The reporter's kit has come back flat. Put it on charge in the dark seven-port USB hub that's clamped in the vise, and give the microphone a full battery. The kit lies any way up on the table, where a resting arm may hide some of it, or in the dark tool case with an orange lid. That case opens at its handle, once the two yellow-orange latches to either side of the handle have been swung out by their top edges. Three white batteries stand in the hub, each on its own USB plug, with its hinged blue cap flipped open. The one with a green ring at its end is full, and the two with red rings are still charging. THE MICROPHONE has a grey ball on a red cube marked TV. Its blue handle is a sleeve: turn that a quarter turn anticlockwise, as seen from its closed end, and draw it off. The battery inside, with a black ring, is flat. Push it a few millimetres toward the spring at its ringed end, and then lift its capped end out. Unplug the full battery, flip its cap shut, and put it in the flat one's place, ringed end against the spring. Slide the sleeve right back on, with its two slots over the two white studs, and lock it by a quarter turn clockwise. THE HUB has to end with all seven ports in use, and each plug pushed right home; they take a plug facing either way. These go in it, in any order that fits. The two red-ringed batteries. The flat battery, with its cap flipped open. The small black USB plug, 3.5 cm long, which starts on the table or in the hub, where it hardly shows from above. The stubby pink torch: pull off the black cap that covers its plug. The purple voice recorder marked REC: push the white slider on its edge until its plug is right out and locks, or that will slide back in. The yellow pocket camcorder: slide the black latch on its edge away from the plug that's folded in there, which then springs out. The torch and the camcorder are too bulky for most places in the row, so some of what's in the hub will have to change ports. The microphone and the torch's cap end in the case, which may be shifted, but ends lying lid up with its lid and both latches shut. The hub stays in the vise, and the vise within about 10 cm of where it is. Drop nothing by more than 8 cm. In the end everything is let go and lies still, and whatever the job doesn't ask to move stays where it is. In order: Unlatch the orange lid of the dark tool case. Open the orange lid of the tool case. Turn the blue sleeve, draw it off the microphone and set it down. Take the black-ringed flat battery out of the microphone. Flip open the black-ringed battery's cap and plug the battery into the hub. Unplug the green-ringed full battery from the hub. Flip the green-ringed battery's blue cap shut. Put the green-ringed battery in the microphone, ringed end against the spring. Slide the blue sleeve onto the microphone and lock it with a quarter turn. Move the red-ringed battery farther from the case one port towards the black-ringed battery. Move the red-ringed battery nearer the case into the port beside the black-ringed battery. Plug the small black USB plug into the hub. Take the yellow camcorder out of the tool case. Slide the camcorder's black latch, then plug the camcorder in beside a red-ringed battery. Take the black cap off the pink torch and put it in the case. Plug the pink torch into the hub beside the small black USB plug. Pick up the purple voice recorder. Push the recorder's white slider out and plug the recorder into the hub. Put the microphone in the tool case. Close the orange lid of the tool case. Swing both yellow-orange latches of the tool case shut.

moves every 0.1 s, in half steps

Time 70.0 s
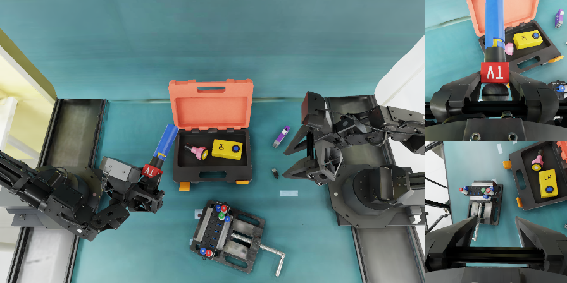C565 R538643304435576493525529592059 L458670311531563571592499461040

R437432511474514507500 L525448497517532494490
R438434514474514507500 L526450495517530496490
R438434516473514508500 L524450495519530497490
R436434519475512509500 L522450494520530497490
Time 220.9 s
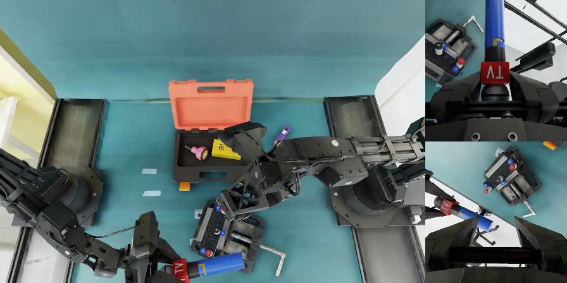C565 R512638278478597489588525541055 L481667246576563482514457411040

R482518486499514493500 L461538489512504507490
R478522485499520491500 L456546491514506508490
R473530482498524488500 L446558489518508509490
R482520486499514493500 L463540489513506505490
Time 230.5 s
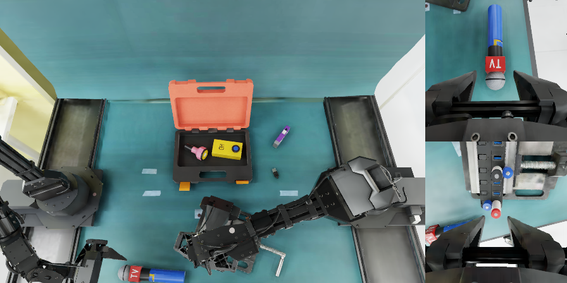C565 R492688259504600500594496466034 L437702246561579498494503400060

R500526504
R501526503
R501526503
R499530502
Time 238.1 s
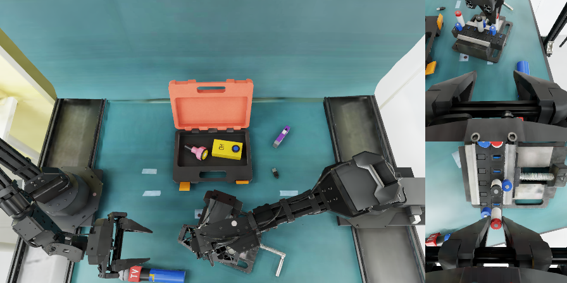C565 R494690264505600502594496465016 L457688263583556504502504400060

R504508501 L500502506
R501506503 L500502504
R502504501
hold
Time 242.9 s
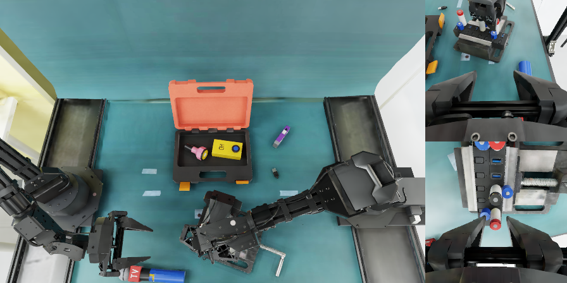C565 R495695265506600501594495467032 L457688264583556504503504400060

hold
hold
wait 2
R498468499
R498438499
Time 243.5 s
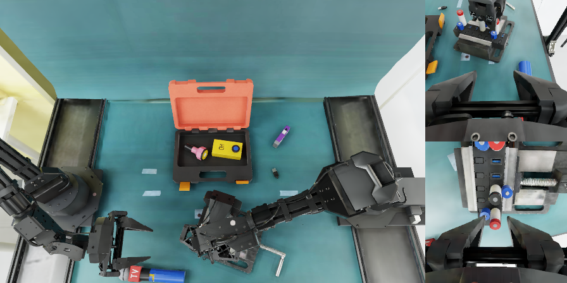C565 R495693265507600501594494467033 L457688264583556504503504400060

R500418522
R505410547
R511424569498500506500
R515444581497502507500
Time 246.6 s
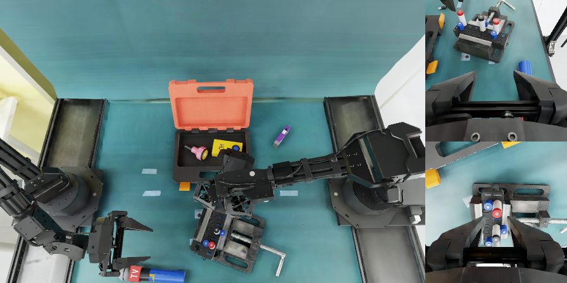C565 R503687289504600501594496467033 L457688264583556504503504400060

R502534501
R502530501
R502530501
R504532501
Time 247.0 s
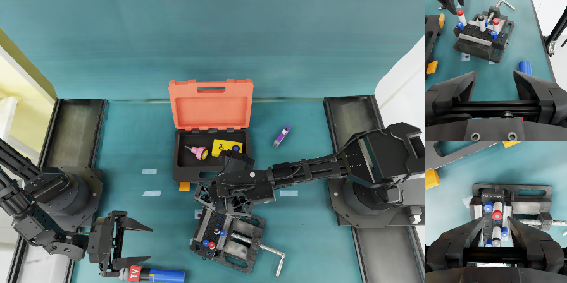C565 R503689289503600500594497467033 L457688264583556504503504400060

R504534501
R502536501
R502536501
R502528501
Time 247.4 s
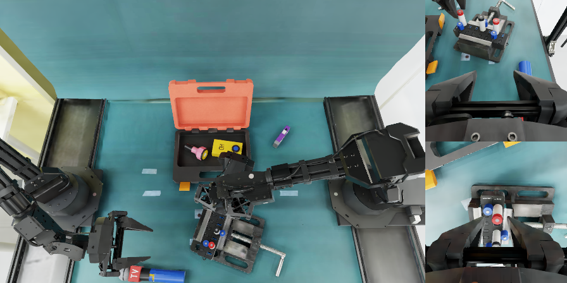C565 R503691289503600500594497467033 L457688264583556504503504400060

R504522501
R504520501
R504520501
R502518501
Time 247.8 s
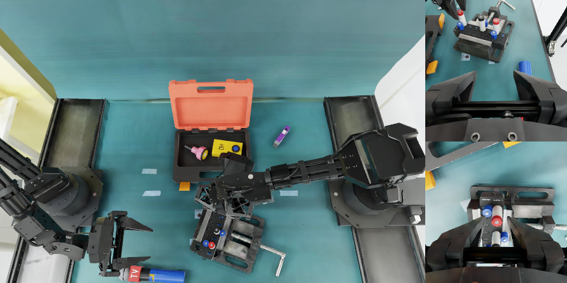C565 R503693289504600501594496467033 L457688264583556504503504400060

R502514501
R501508498
hold
hold
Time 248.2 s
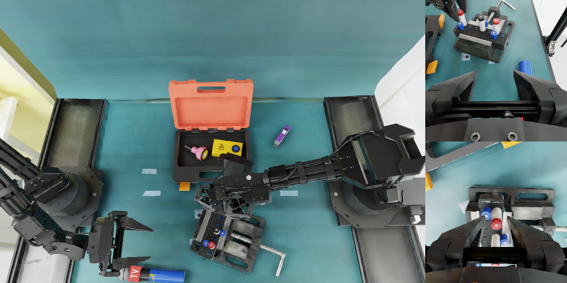C565 R503694289505600501594495467033 L457688264583556504503504400060

hold
hold
R500500500499500502466
R500500500498502499466
R501500498498500499480
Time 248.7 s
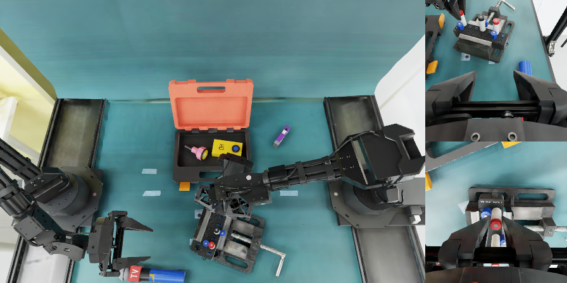C565 R503694289505600501594495467016 L457688264583556504503504400060

R500498500500500500484
R500498500500500500484
R500498500500500500484
R496494500499500502490
R494488500
R494482500499500504490
R490472498500500506490
R489468500500500506490
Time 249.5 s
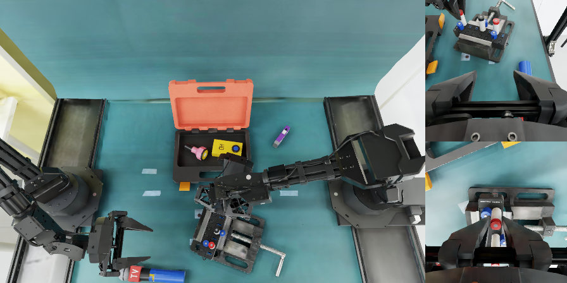C565 R503694289506600500594495467016 L457688264583556504503504400060

R491464501500500506490
R494460500500500504490
R496456500
R497448501499500502490
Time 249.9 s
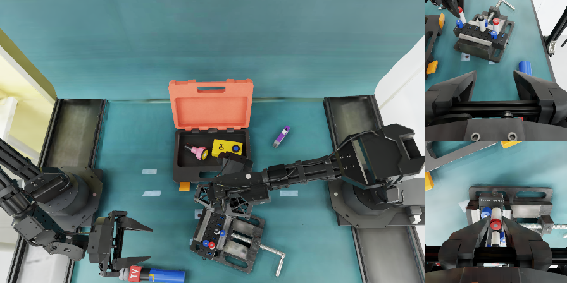C565 R503691289507600500594494467016 L457688264583556504503504400060

R497440501
R496434500
R494428500
R494444500500500506490
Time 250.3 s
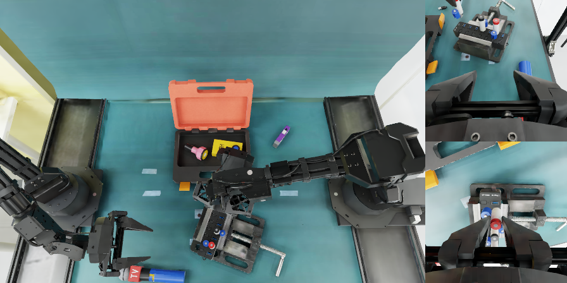C565 R503684289508600500594492467016 L457688264583556504503504400060

R494460500500500506490
R494474500500500506490
R494476500500500506490
R494478500500500506490
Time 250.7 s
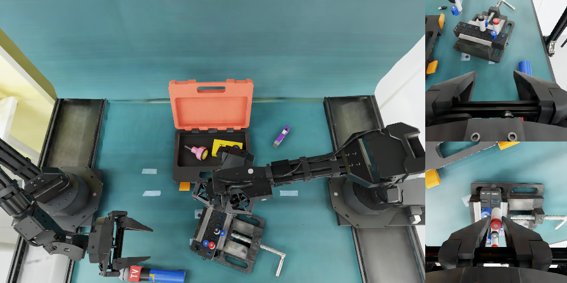C565 R503682289508600500594493467016 L457688264583556504503504400060

R494478500500500506490
R496482500
R497488501
R499494502
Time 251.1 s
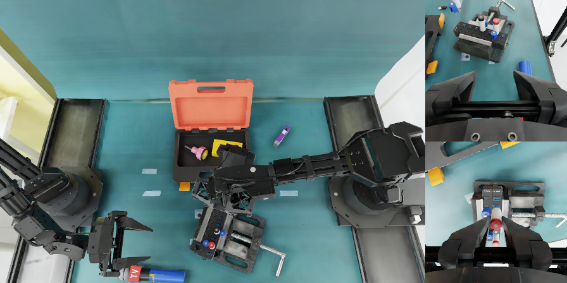C565 R503680289506600500594495467016 L457688264583556504503504400060

hold
hold
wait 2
R489494474502500501490
R477486445
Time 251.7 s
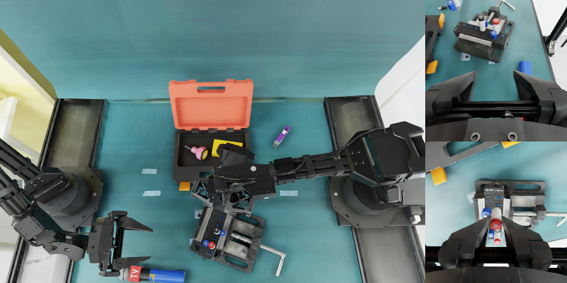C565 R501678288504600500594496466016 L457688264583556504503504400060

R474488436504500500490
R481504425503496497490
R483512430503496497490
R486514438
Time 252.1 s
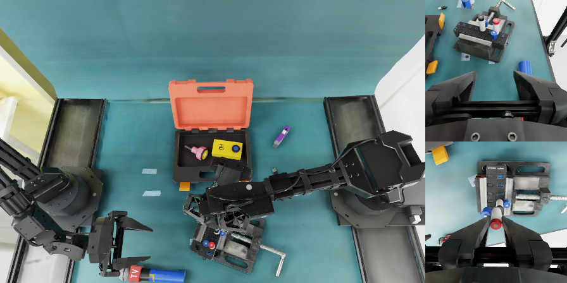C565 R497675278502600501594498466016 L457688264583556504503504400060

R489516448503500497490
R493516463
R495526474
R497532480
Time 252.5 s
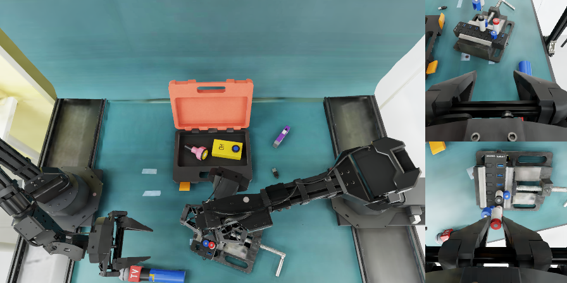C565 R496675273502600502594499466016 L457688264583556504503504400060

R499536480
R499534480
R503536482
R505540483504498495490
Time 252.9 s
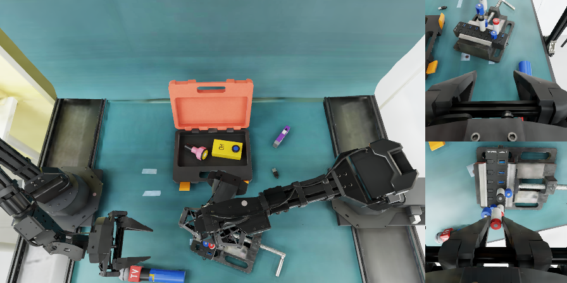C565 R495677271501600502594500466016 L457688264583556504503504400060

R505540483504498495490
R507538483503498493490
R508530486503498493490
R508528490503498493490
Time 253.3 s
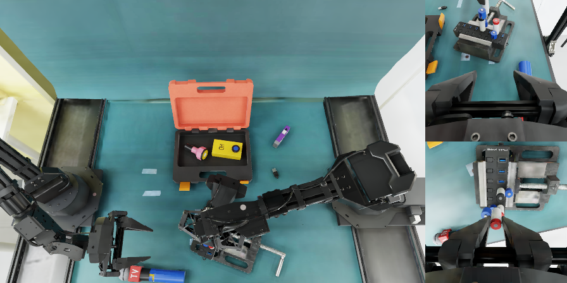C565 R495679270501600503594500466016 L457688264583556504503504400060

R508524490502498494490
R508524490502498494490
R508524490502498494490
R506518491
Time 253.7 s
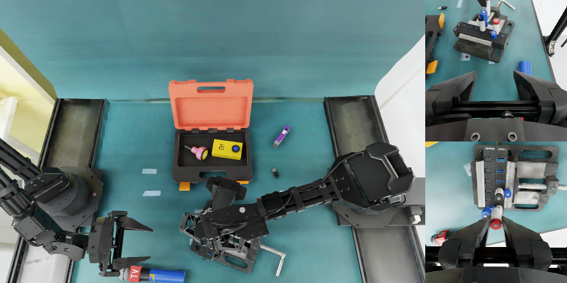C565 R495681270503600503594499467016 L457688264583556504503504400060

R503512497
R503508499
hold
hold
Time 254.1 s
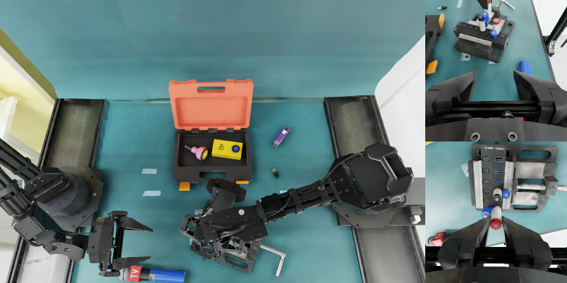C565 R496682269504600504594498467016 L457688264583556504503504400060

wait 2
R500502500498500499490
R500504500
R500504500
hold
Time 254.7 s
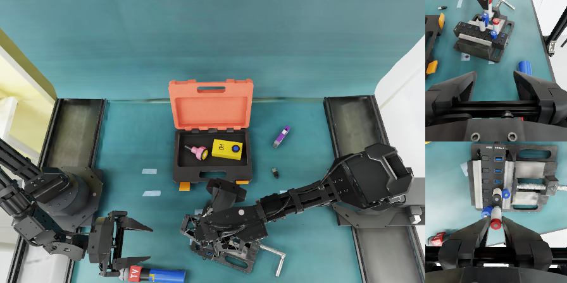C565 R496683269504600503594498467016 L457688264583556504503504400060

R499512502
R499524502
R499524502
R502520501
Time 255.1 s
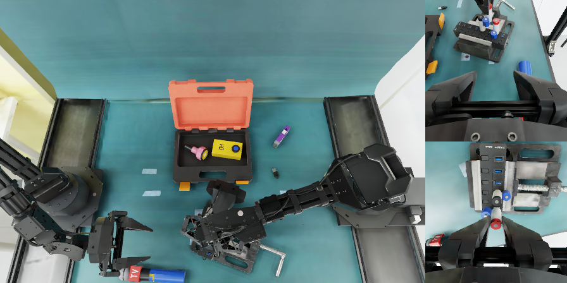C565 R496686269504600503594498467016 L457688264583556504503504400060

R502518501
R500516500
R499518502
R499516502
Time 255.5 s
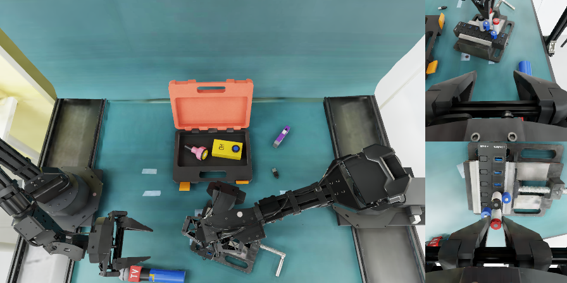C565 R496689269504600503594498467016 L457688264583556504503504400060

R500512500
R500510500
R499506502
hold
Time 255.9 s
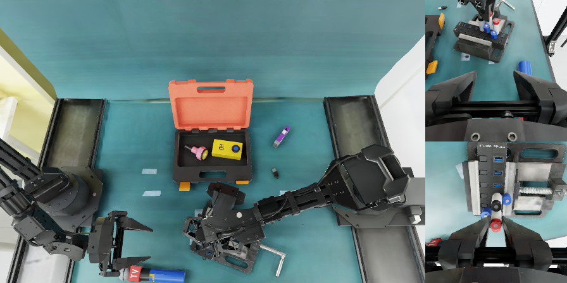C565 R496690269504600503594498467016 L457688264583556504503504400060

hold
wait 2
R503502503
R503502503
R501502503
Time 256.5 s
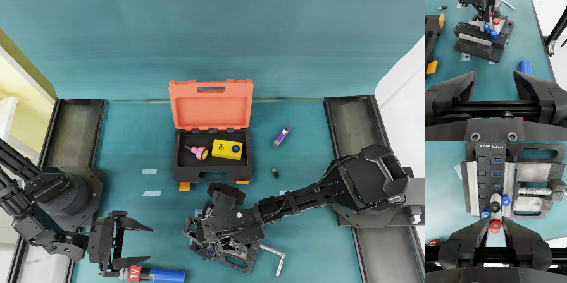C565 R496691269504600503594497467016 L457688264583556504503504400061

R500502504
R499502504
R499502504
R499504502
R499506504
R499508504
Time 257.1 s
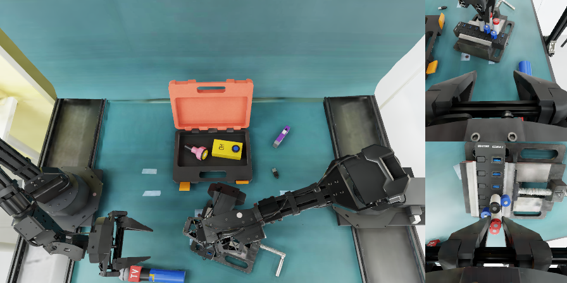C565 R497691269504600503594497467016 L457688264583556504503504400061

R499510504
R499510504
R499510504
R499510504
R497508503
R499508504
R499510502
R499510502
R499510502
R499508504
R497494503497500501490
R495482502
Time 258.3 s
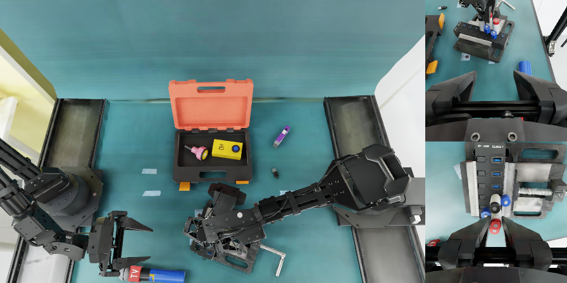C565 R497691269504600503594497467016 L457688264583556504503504400061

R495476502
R496472500
R492476503
R492482503
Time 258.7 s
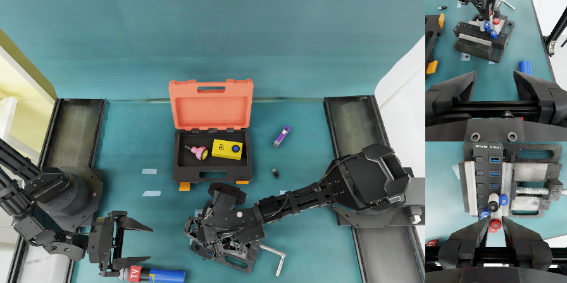C565 R497690269506600503594496467016 L457688264583556504503504400061

R490488503
R490496503
R492494503
R493498501
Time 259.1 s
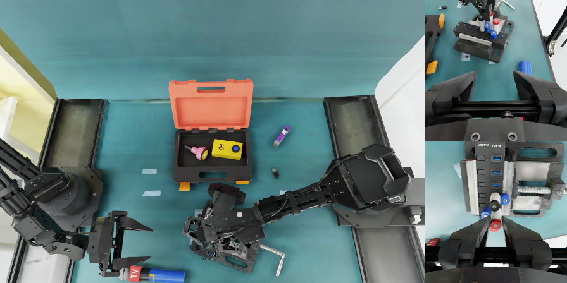C565 R496690269504600502594497467016 L457688264583556504503504400061

R497504503
R499502504
R498500506
R499498504
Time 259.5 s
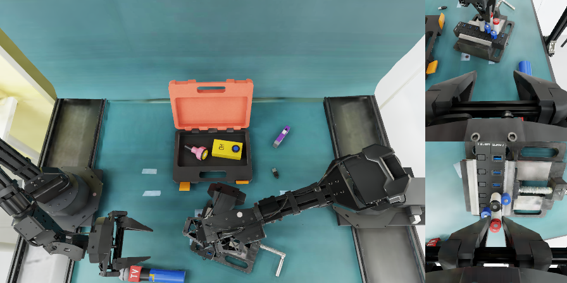C565 R496691269504600502594497467016 L457688264583556504503504400061

R499498504
R499498504
R499496504
R499498504
R499498504
R499498504
R499496504
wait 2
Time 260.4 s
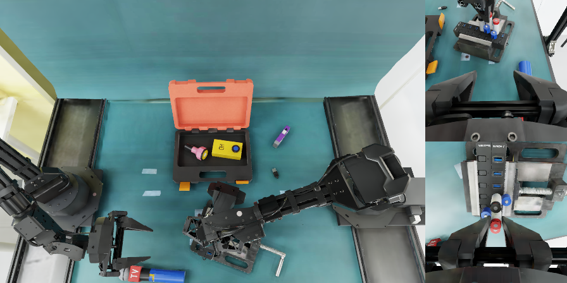C565 R496691269504600502594497467016 L457688264583556504503504400061

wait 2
R497498501
R497498501
hold
R497498501
R498500499
R499504497
R498504499
R500506500
R502510501
R502510501
R502508501
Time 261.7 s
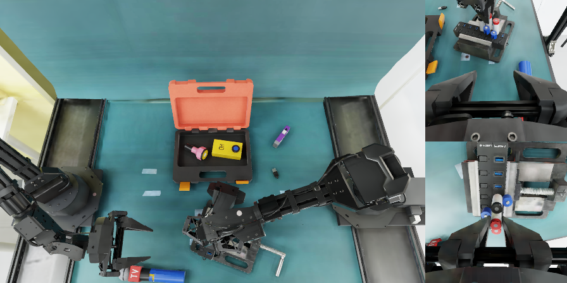C565 R496691269503600502594498467016 L457688264583556504503504400061

R502508501
R502508501
R502508501
R503506499
R502506501
R502506501
R500506500
hold
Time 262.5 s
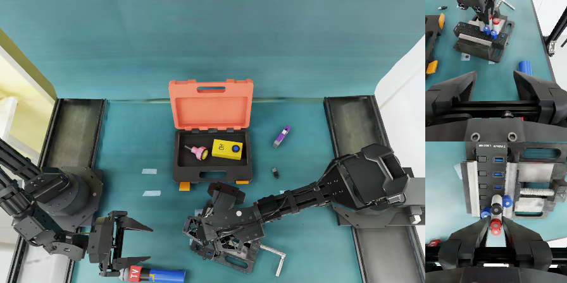C565 R496692269503600502594497467016 L457688264583556504503504400061

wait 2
R504510501499500497490
R504520500
R508528501498500495490
R511536500499500493490
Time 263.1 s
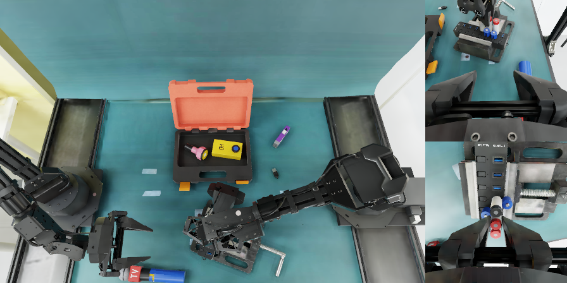C565 R496694269504600501594497467016 L457688264583556504503504400061

R513534501501500492490
R513532501501498492490
R514532502502500490490
R513532501501500492490
R508520501502500494490
R503508499501500498490
R500502500500500500490
R498498499499500502490
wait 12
R500500500500500500518
R500500500500500500518
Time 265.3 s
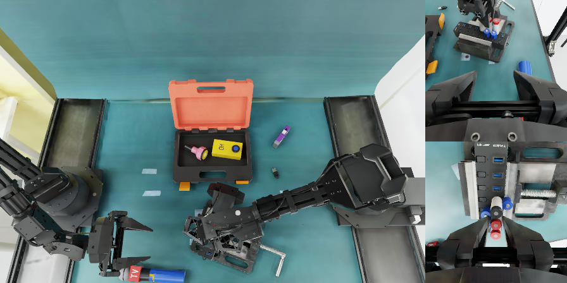C565 R496694269504600500594497467025 L457688264583556504503504400061

R500500500500500500515
hold
hold
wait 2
R500468500
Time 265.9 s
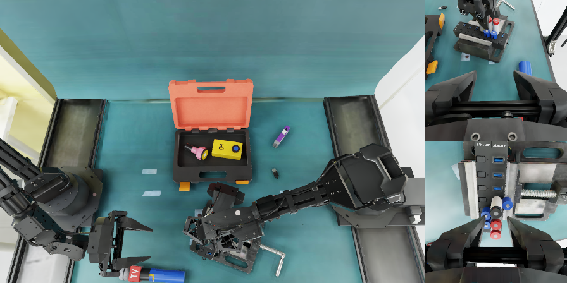C565 R496694269504600501594496467033 L457688264583556504503504400061

R498438499
R510430513510498502500
R524436527520498504500
R543454539530494506500
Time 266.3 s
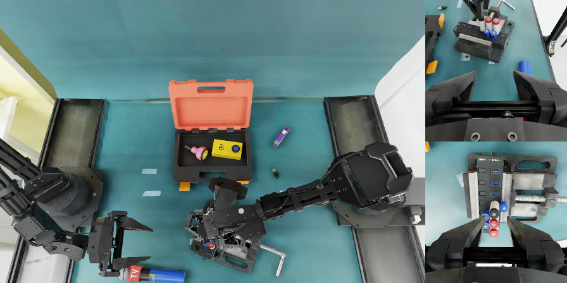C565 R499688274506599509595497468033 L457688264583556504503504400061

R561474542536492506500
R568488540538486507500
R568494540540484508500
R543494526526488506500
